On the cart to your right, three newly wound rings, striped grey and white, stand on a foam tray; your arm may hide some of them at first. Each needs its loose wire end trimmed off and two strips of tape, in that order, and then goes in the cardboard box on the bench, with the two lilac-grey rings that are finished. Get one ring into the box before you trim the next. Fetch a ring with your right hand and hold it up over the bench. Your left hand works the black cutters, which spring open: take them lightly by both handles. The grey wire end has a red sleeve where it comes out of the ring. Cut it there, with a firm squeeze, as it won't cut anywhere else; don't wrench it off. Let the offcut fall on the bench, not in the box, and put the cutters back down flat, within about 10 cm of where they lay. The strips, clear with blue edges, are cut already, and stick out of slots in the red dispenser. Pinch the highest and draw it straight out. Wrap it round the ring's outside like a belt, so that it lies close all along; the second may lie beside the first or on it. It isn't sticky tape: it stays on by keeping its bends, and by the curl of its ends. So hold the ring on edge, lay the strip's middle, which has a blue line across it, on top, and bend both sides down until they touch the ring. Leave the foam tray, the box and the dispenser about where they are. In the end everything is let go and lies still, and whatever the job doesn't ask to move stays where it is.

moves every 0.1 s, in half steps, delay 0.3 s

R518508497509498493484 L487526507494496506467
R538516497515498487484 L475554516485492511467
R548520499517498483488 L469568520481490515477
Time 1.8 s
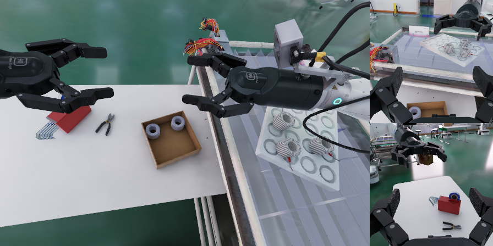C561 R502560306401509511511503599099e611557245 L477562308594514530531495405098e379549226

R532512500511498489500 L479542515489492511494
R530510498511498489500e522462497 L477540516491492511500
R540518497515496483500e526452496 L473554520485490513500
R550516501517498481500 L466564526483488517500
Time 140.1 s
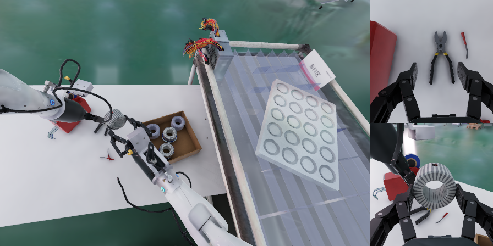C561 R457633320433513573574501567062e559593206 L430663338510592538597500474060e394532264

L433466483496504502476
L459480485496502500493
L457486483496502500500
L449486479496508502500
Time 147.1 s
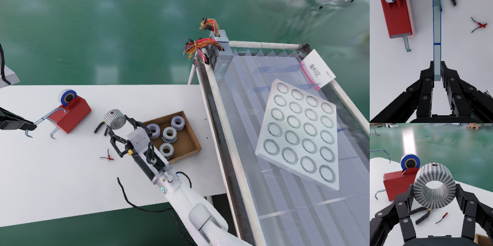C561 R457633320433513573574501567062e559593206 L403630309518597516581495441010e377516243

L555490524496508500500
L570486531498510498500
L545490519500506498500
L541490519498506498500
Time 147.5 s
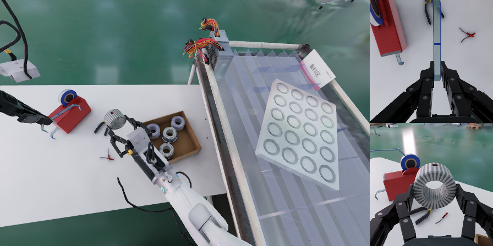C561 R457633320433513573574501567062e559593206 L413628313520597512577492437010e381516251

L552488526498508498500
L570484533498510496500
L543490519498506498500
L545490513498506498500
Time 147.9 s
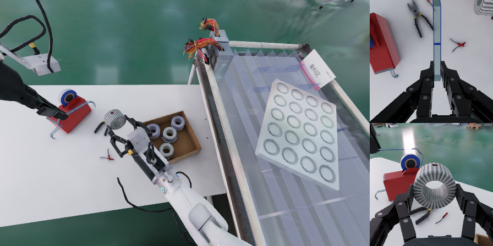C561 R457633320433513573574501567062e559593206 L424626318522597510573490433010e387516259

L553490510498506498500
L561488512500506498500
L543490509500504498500
L532494498
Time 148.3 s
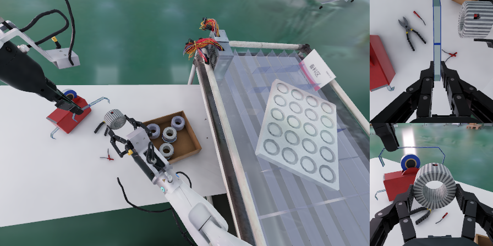C561 R457633320433513573574501567062e559593206 L435625321524597507569488429010e394515266

L525496488
L519498487500502500500
L513498493
L510498495
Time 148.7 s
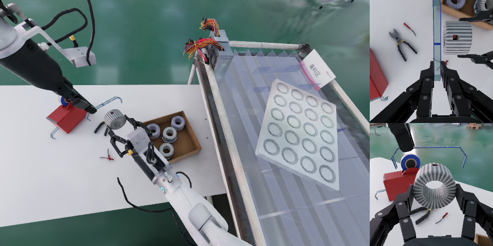C561 R457633320433513573574501567062e559593206 L444623321526596506567486428010e397515269

L510498497
L506500496
L506500494
L506500496
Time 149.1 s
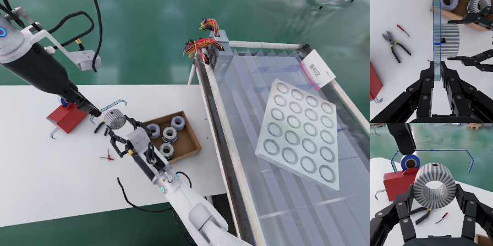C561 R457633320433513573574501567062e559593206 L448623318526596505567486427010e397514268

hold
L498498504
L498498504
L498500504
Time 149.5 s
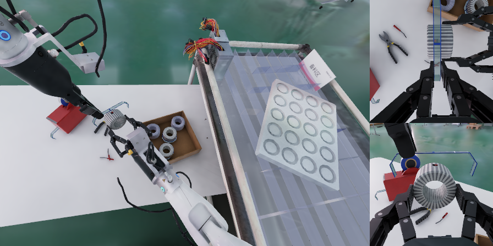C561 R457633320433513573574501567062e559593206 L450623317526596505567486427010e396514268

L496500504
L496500504
L498500504
hold
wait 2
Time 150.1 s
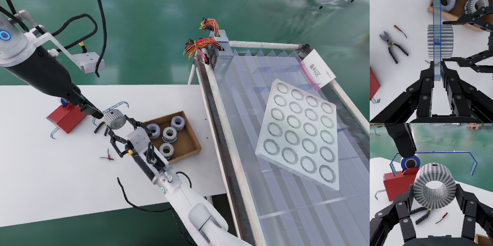C561 R457633320433513573574501567062e559593206 L449623317526596506567486427010e396514268

hold
L502514500
L502526498
L502526494
L502518494
L502510498
L500504496
L500502498500500500512
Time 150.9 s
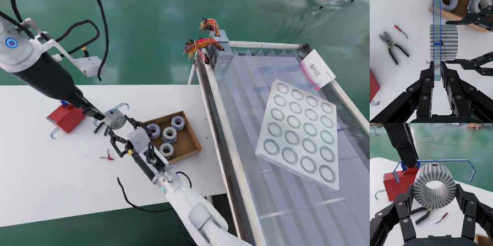C561 R457633320433513573574501567062e559593206 L449626318526596506567487427010e396516268

L500502498500502500512
L500502498500500500509
L500502496
hold
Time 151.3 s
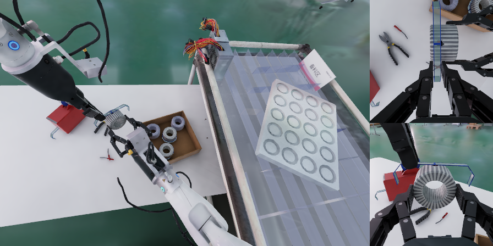C561 R457633320433513573574501567062e559593206 L450627318526596506567487427015e396516268

hold
hold
L504480506502508506500
L505460514501516512500
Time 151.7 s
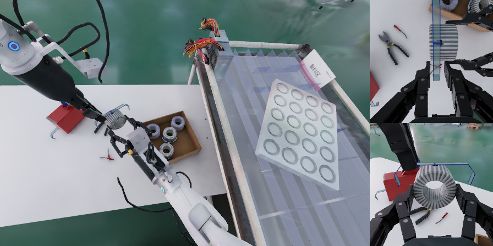C561 R457633320433513573574501567062e559593206 L450627317526596506567487427021e396516268

L515468521501522516500
L517492515501524520500
L515504511499524520500
L511502513499520516500
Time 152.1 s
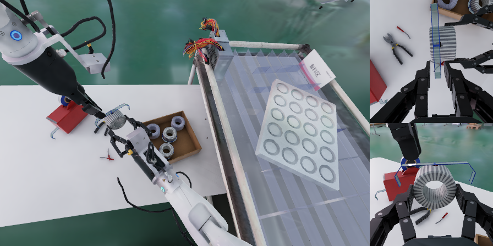C561 R457633320433513573574501567062e559593206 L450623319521598505562491422021e401513271

L509500511499516514500
L507500509497514512500
L509500511497514512500
L509500509497514512500e561484518
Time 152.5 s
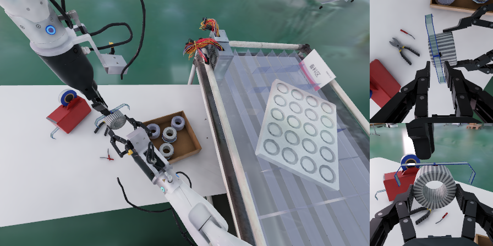C561 R457633320433513573574501567062e559593206 L453623322509600502550497413021e414510279

L510500507499512510500e547482513
L508498507502540504540
L502498502500572500540
L500498500500578500539
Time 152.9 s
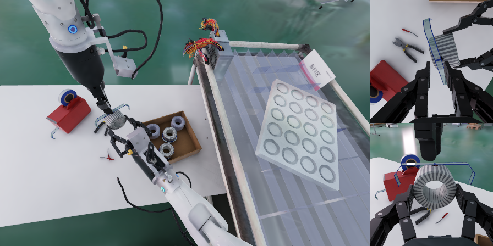C561 R457633320433513573574501567062e559593206 L455624323501600500541500409021e425509283

L500500498500578500520
L500500498498580500509
L500500498498578500500
L502498498500578500500
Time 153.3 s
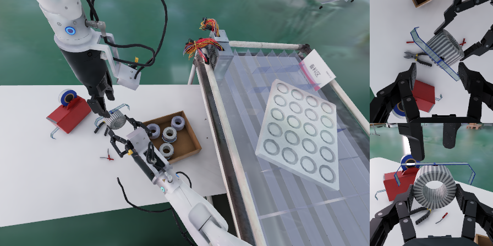C561 R457633320433513573574501567062e559593206 L455624324500600501490501401066e427508284

L502498498500578500500
L500500498500544500500
L500500498500508500500
Le502490500
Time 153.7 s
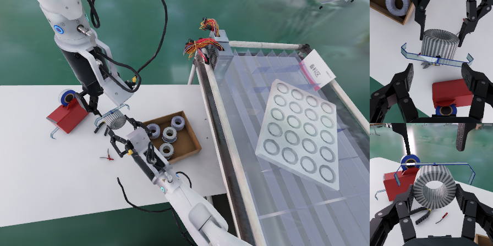C561 R457633320433513573574501567062e559593206 L455624324500600500434500425071e427509284

hold
hold
L504498500
hold
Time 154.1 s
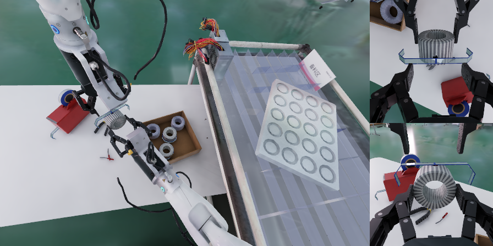C561 R457633320433513573574501567062e559593206 L454624324500600500426500433071e427509284

hold
hold
hold
hold
hold
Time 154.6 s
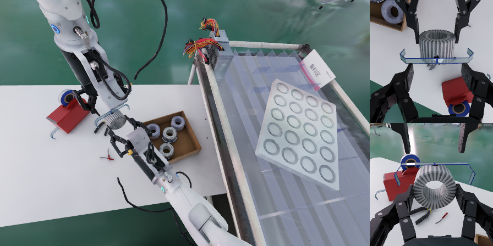C561 R457633320433513573574501567062e559593206 L455624324500600500426500433071e427508284

L500518500
L500534500
L498544496
L500544496
L500546494
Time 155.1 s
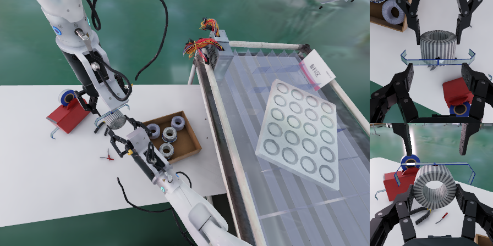C561 R457633320433513573574501567062e559593206 L455626324500600500426500433071e427509284

R500494500 L500546494
R500494500 L500528496498500500491
R498490502 L500512498500498500490
R498492502 L500504498500498500493
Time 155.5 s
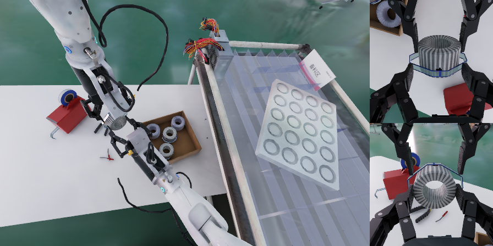C561 R457635319433514573574501567062e559593206 L456634323500600501426500433072e427514284

R498494502
R498494502
R498494502
R498494502 L500502500500500500512
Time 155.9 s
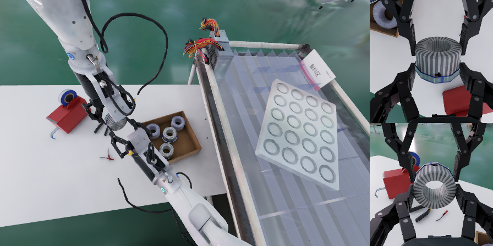C561 R457635319433514573574501567062e559593206 L456636323500600500426500433065e427516284

R500496502 L500502498500500500512
R500502500 L500502498500500500508
R504522494
R504518496
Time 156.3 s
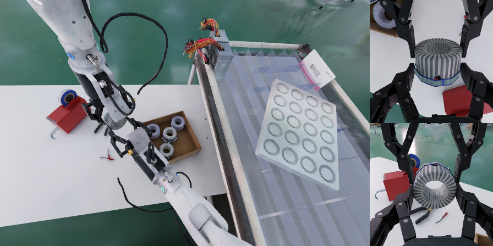C561 R457632320433512573574501567062e559593206 L456636323500600500426500433071e427516284

R502512496
R502508498
R502504498 L494452506500498500500
L487406511
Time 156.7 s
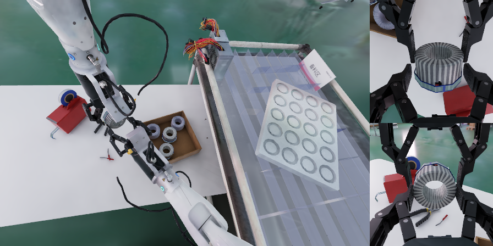C561 R457632320433512573574501567062e559594206 L456637323500600500426500433076e427515284

L473416512502480496500
L458452503500466494500
L448480497500464496500
L456494499502462494500
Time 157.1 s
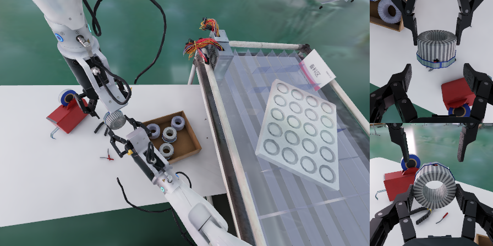C561 R457633320433513573574501567062e559594206 L454626324500600501428501430076e426510283

L458502497500462494500
L454502499500462494500e459490479
L456502499500462494500e459490479
L456500499500462494500
